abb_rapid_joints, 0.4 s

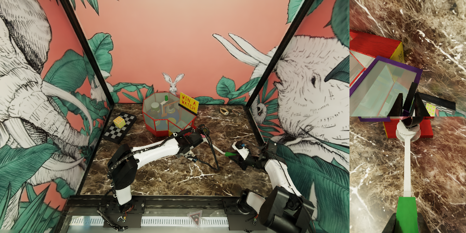R joints -28 63 34 -45 -53 -70, 232 -272 116, 52 62 -59, 76 -64 0, 24. L joints -57 103 82 -57 -32 73, 281 36 136, 54 12 -83, -70 62 -36, 14. Camera -122 58 874, 65 0 -76, 1 -100 1
T_ROB_R: MoveAbsJ [-28.0,63.0,33.5,-45.1,-52.6,-70.1], vmax, fine, tool0;
T_ROB_R: g_MoveTo 23.9;
T_ROB_L: MoveAbsJ [-56.7,102.7,82.5,-56.8,-32.0,73.0], vmax, fine, tool0;
T_ROB_L: g_MoveTo 14.4;

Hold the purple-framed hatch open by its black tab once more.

T_ROB_R: MoveAbsJ [-25.1,61.2,32.3,-41.5,-51.4,-64.5], vmax, fine, tool0;
T_ROB_R: g_MoveTo 0.0;
T_ROB_L: MoveAbsJ [-58.2,98.4,76.8,-58.4,-33.8,69.6], vmax, fine, tool0;
T_ROB_L: g_MoveTo 11.7;
